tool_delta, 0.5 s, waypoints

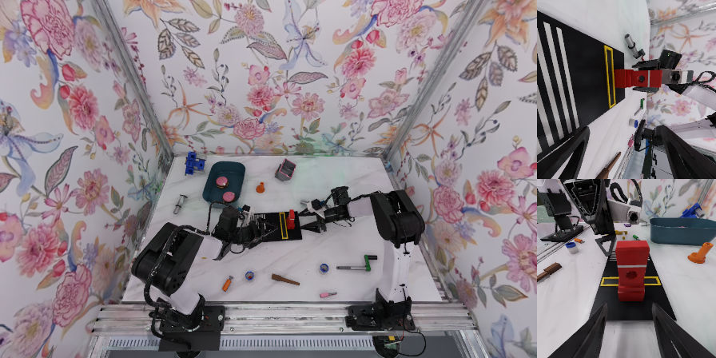R 147 837 462, -95 30 -7, -6 3 100, 57. L 8 805 395, 87 40 29, 42 -91 1, 94. Camera 882, 1 77 63, 100 -1 0

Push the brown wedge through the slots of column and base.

R528503493501506496501 L500500500500500500500
